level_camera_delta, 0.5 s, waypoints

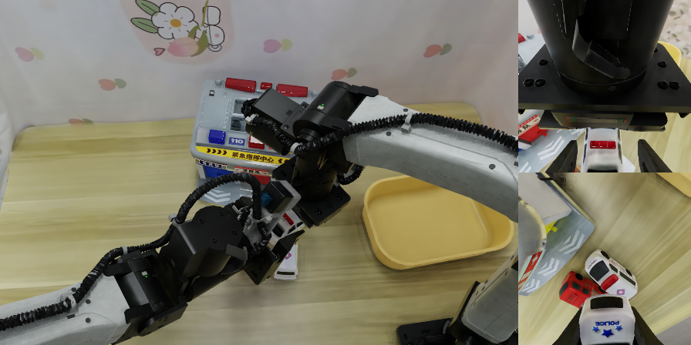R 69 627 273, -5 100 -3, 61 1 -79, 38. L 37 593 242, 70 44 57, 63 0 -77, 54. Camera 752, 0 88 48, 100 0 0

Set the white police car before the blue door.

R500500500500500500462 L491529495494500512499
